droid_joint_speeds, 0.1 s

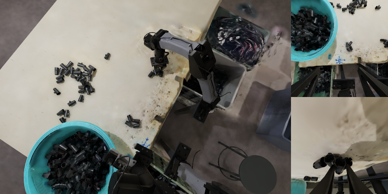R joints -14 131 104 -78 -10 35, 372 -250 35, -21 24 -95, -77 -64 1, 29. L joints 12 76 99 -85 7 11, 271 228 316, 45 -2 -89, -2 -100 1, 92. Camera 288 80 848, 9 -15 -98, -87 -50 0

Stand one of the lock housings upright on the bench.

[0.01, 0.01, 0.00, 0.01, 0.00, 0.00, 0.70, 0.00, 0.00, 0.00, 0.00, 0.00, 0.00, 0.00]
